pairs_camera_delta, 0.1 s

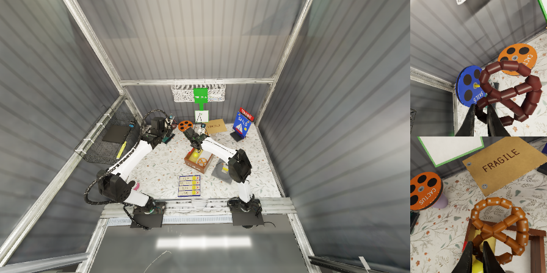R -37 9 890, 9 -17 98, 94 34 -3, 14. L -266 -77 832, -5 -41 91, 82 50 27, 14. Camera 901, -2 -63 -78

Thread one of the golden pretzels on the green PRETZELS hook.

R: position x=-13 y=-68 z=-30 rotation rx=+15.1 ry=+0.9 rz=+2.0 grip=-14 | L: position x=+0 y=+0 z=+0 grip=-14
